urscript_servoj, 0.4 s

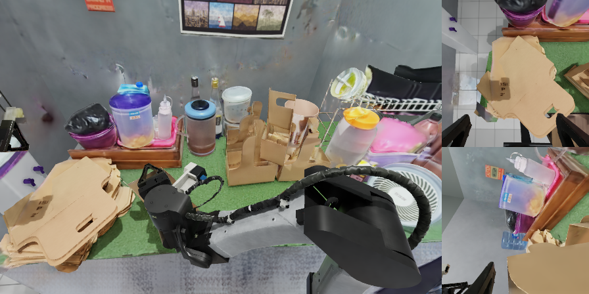R joints 68 98 48 43 44 83, 275 68 222, 91 40 -8, 1 -22 -98, 47. L joints 14 77 99 -84 5 12, 275 361 324, 49 2 -87, 1 -100 -2, 93. Camera -81 -61 629, 74 -8 -67, -8 -100 4
servoj([1.1919, 1.7069, 0.8375, 0.7577, 0.7740, 1.4449]) # right
rq_move(126) # right
servoj([0.2378, 1.3376, 1.7323, -1.4616, 0.0945, 0.2058]) # left
rq_move(0) # left

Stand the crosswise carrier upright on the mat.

servoj([1.2501, 1.6587, 0.7906, 0.7505, 0.8317, 1.4545]) # right
rq_move(123) # right
